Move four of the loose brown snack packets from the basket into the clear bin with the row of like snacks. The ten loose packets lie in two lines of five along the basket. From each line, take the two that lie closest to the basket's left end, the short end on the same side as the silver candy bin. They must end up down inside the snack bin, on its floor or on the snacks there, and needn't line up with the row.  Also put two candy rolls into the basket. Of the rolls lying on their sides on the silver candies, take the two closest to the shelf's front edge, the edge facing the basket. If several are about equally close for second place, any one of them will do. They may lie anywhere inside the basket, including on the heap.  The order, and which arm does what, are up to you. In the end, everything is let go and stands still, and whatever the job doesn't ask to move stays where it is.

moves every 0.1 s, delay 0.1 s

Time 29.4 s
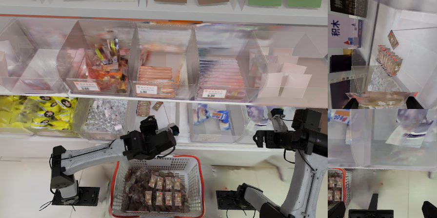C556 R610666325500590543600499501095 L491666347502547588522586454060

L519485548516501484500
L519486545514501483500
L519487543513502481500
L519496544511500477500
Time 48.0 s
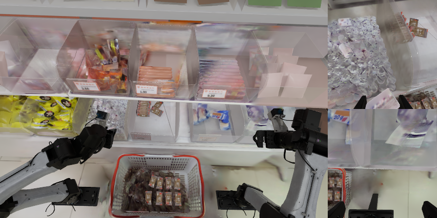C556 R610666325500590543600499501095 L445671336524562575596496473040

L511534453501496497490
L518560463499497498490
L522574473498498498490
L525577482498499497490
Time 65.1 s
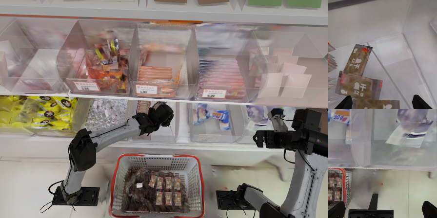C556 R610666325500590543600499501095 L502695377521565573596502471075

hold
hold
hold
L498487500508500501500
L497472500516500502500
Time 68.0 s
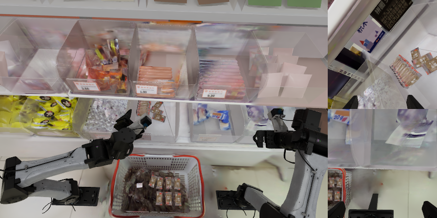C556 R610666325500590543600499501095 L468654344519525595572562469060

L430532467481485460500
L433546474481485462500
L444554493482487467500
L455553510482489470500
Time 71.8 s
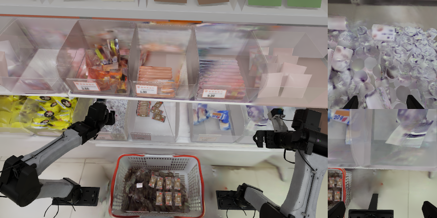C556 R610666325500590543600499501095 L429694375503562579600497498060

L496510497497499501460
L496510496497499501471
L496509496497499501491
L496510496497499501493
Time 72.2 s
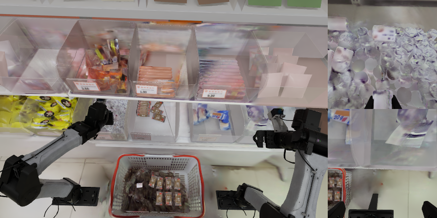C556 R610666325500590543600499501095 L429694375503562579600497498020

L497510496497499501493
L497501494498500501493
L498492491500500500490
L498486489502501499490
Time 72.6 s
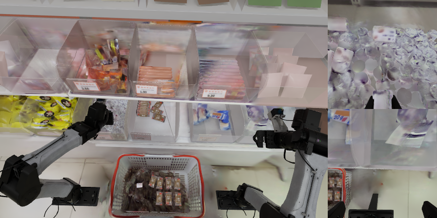C556 R610666325500590543600499501095 L429694375503561579600497499020

L499479487504501498504
L500480490504501498500
L502481496504501498490
L503484499504501498490
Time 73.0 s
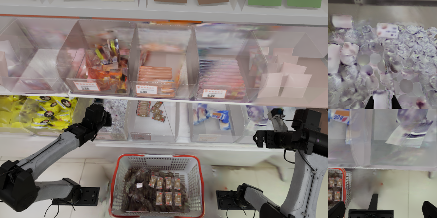C556 R610666325500590543600499501095 L428693372503561579600497499020

L504486499504501498504
L504485500504501498500
L504485500504501498490
L503486501504501498490
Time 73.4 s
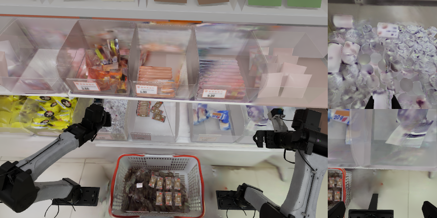C556 R610666325500590543600499501095 L428692372503561579600497498020

L503488501503500498504
L503491502
L503493502502500499490
L502494502
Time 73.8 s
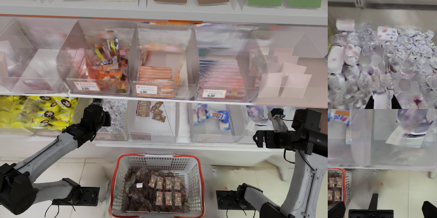C556 R610666325500590543600499501095 L428690372504560580600496498020

L501495502502500499504
L501496502
L501496502501500500490
L501496502
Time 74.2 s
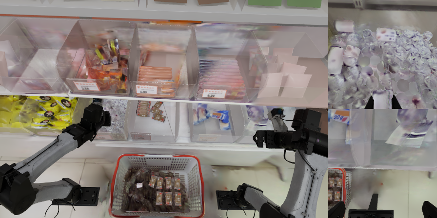C556 R610666325500590543600499501095 L428690372504560580600496498020

L500497501501500500504
hold
L499502500500500500490
L499502500
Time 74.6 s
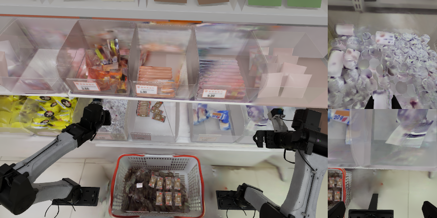C556 R610666325500590543600499501095 L428688372505559581600495498020

L499502500500500500504
L499502500
L499502499500500500490
L500503499
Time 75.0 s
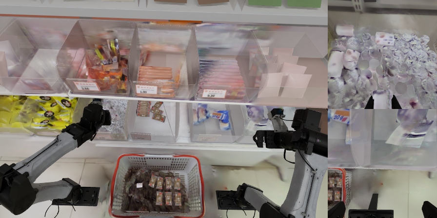C556 R610666325500590543600499501095 L428688372505558581600495498020

L500503499499500500504
L499504499
L499504499499500501490
L497498489500499503490
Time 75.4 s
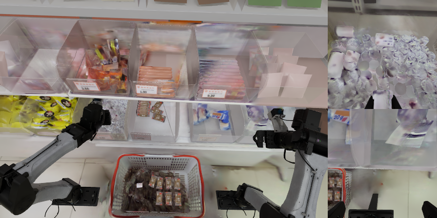C556 R610666325500590543600499501095 L428688372505558581600495498020

L495491480501498505504
L495484472504497505500
L494482468505497504490
L493490468503496504490
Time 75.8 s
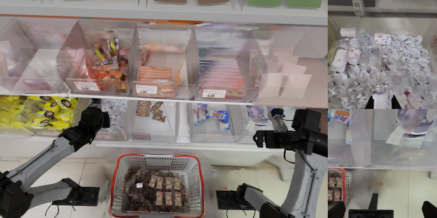C556 R610666325500590543600499501095 L429684367505554584600496496020

L491496470501496504504
L490500472500495504500
L489502472500495505490
L489495468500494505490
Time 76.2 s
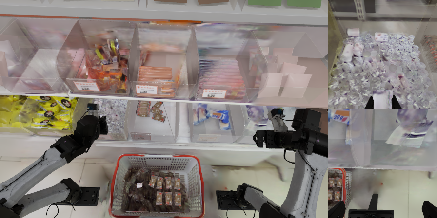C556 R610666325500590543600499501095 L429680357505550587600496496020

L490488464500494505504
L490482461499493505500
L490477460498492505490
L493480457496492504490
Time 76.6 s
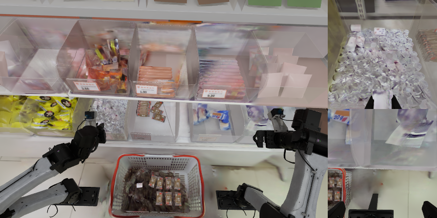C556 R610666325500590543600499501095 L430675346505549587600498495020

L493488453494492504504
L500509447489493504500
L505524444485494505490
L514549447482495505490
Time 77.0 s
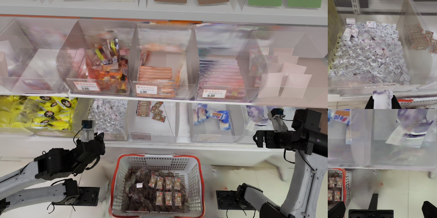C556 R610666325500590543600499501095 L436671329510554584599493492020

L519567452482496503504
L521576459482497502500
L523581462481499502490
L529578465480501501490
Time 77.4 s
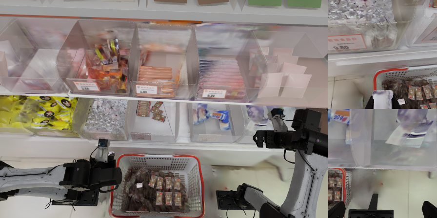C556 R610666325500590543600499501095 L445692314509569571599498489020

L534578465480503500504
L535579466479504500500
L536580466479506500490
L536580466479506500490
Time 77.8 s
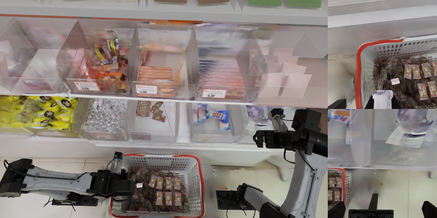C556 R610666325500590543600499501095 L455717304510582556599498486020

L537579465479507500504
L536580467479507500500
L533581470479508501490
L530582468479508502490
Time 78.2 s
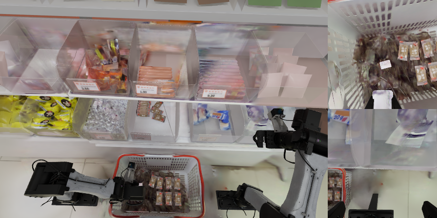C556 R610666325500590543600499501095 L465743295511592537598496481020

L529582465479508502504
L527570468484506501500
L524560473489505500490
L510545482494504502490
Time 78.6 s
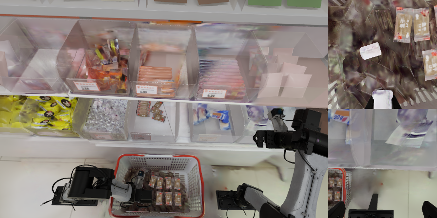C556 R610666325500590543600499501095 L472768286509598519597496477020

L497538491498503506504
L489524497499501507518
L489515499500501506518
L489508499500501506512
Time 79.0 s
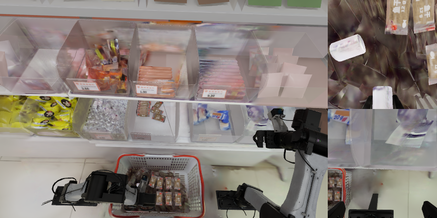C556 R610666325500590543600499501095 L475778283510598516597495475030

L488508499500501506500
L487508500500501507500
L486508500500501507500
L487507500500501507500
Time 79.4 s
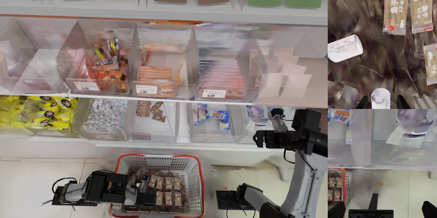C556 R610666325500590543600499501095 L475778283510598516597494475037

L488505500500501506500
L492502500500501504500
L495501500
L498500500
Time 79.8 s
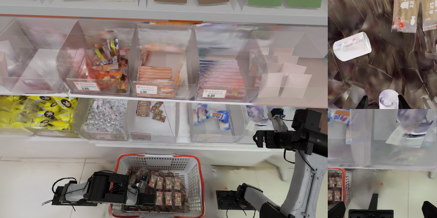C556 R610666325500590543600499501095 L472779283506599516597499474037

hold
hold
hold
hold
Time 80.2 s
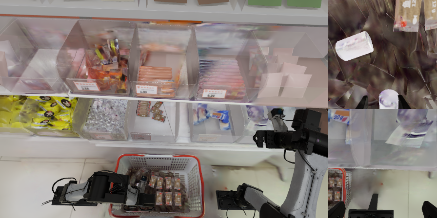C556 R610666325500590543600499501095 L472779283505599516596500474037

L500490502499506501500
L499480504498512503500
L505480513497520502500
L514481522496526498500
L519488527497535497500
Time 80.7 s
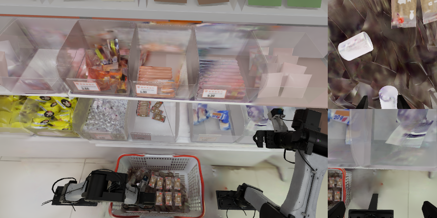C556 R610666325500590543600499501095 L471777284503599513592503461037

L521492526498543497500
L527493519499549496514
L530495517499550495514
L527499515500550495521
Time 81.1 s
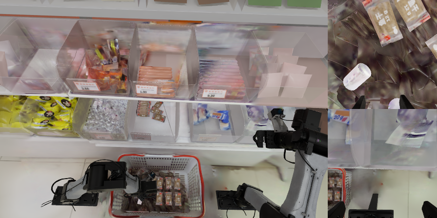C556 R610666325500590543600499501095 L475776293506600508572502430047

L523503515501549496514
L519505513501549496520
L519505512502549496514
L521504514502549494507
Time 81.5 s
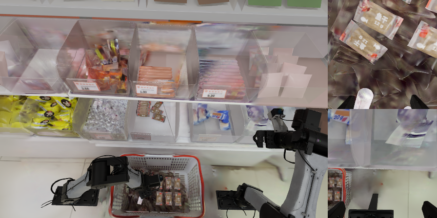C556 R610666325500590543600499501095 L480777297509600504533501406073

L523504516502549493500
L521504520501543493500
L519503523501536493500
L516502523501525494500
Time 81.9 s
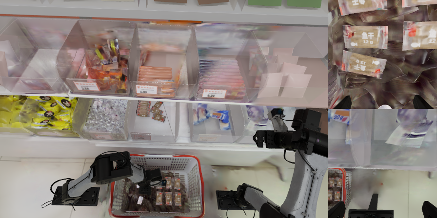C556 R610666325500590543600499501095 L485779302512599500490501401077

L514502521500516495500
L510501513500510496500
L508500506499505496500
L504499501499503497500
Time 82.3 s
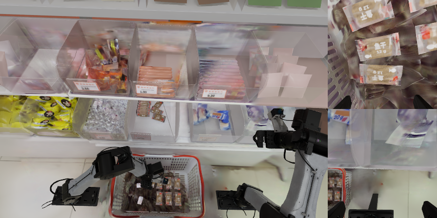C556 R610666325500590543600499501095 L489780308515599499474503404077

L504499500498501497500
L504499501498500497500
L504499501
L503500501
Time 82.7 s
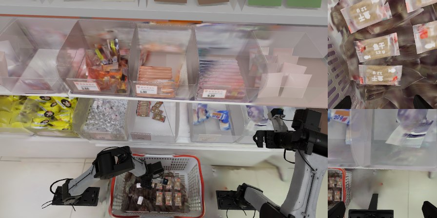C556 R610666325500590543600499501095 L489780308516599498472503404077

L502500501
L502500501
hold
hold
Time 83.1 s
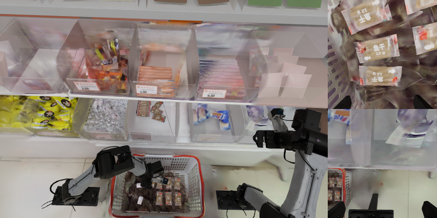C556 R610666325500590543600499501095 L489780308517599497472502404077

hold
hold
hold
hold
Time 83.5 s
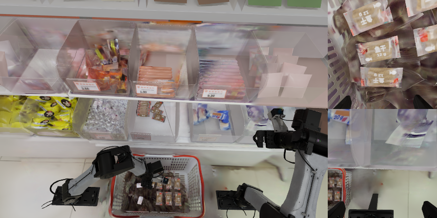C556 R610666325500590543600499501095 L490780308518598497472502404077

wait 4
L498511500500500503500
L496522500499499504500
L496527501499499505500
L500525502499499504500
L506515504
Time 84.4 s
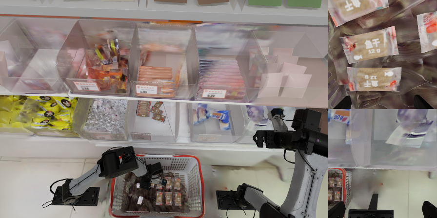C556 R610666325500590543600499501095 L487787307512599495472499404077

L507510504
L504507503500500501500
L502508502
L501508501
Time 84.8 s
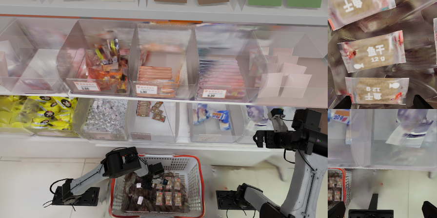C556 R610666325500590543600499501095 L488791308513599495473499404077

L500508500
L498509500500500503500
L496510499500500504500
L494511498500500504500
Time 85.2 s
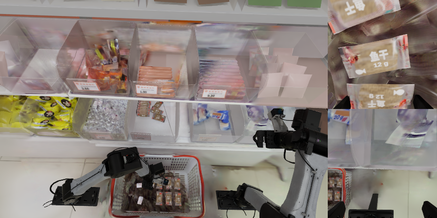C556 R610666325500590543600499501095 L489792309513599495473499404077

L491512497499500504500
L491512497500500504477
L492512497500500504477
L491511494498500504487
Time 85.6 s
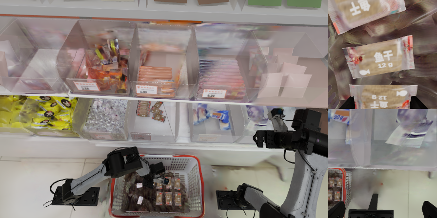C556 R610666325500590543600499501095 L490793310513599496473500404063

L490512493498500504494
L495502494499501502494
L500493495500501500494
L500485495500501499504
L499476496501501498500
L501472497
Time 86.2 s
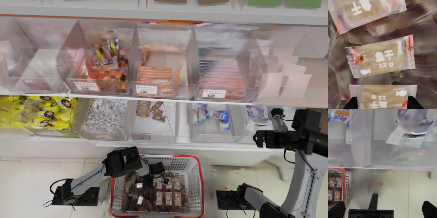C556 R610666325500590543600499501095 L489792310513599496474500404060

L506469499501501497500
L510475500502501497500
L510480500501501497500
L509484500501501497500
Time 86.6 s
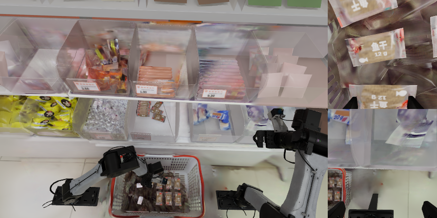C556 R610666325500590543600499501095 L488788309514599496474500404060

L508485501
L509485500501501497500
L512485501501501497500
L511486501501501497500
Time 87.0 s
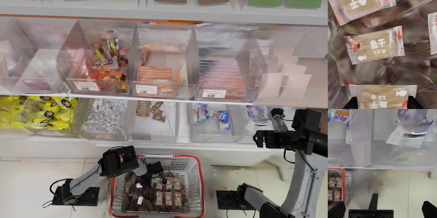C556 R610666325500590543600499501095 L488786309514599496474500404060

L507491501
L504497500
hold
hold
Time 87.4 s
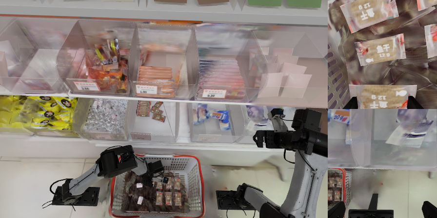C556 R610666325500590543600499501095 L489784310516599497474501404060

L502501499
L502501500
hold
hold
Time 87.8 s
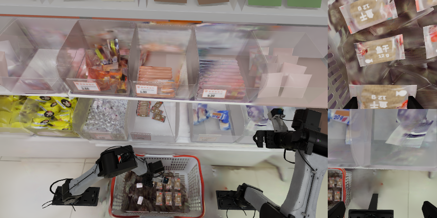C556 R610666325500590543600499501095 L490784309516599497473501404060

hold
L499502499
L498502499
L491487500503497504500
L484471500505494508500
L481443498513490509500
L482421497520486509500
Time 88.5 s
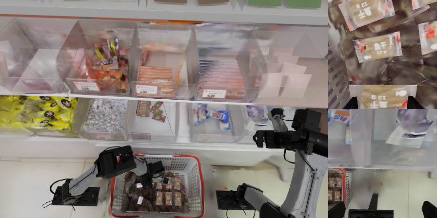C556 R610666325500590543600499501095 L488780309512599499474502403060

L484408502525485508500
L483405508526483508500
L478408517527481509500
L477409523528480510500
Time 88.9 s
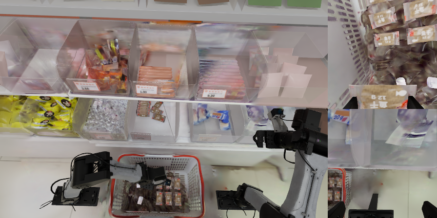C556 R610666325500590543600499501095 L489746305510597522483523404060

L479406524530481508500
L480403523531481506500
L480401522531482504500
L480399524531483503500
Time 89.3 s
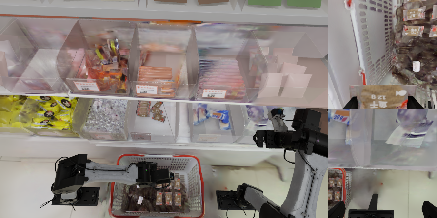C556 R610666325500590543600499501095 L490721309505590543495543410060

L481399530531483502500
L482399533532484501500
L484402542531485500500
L487410548531487501500
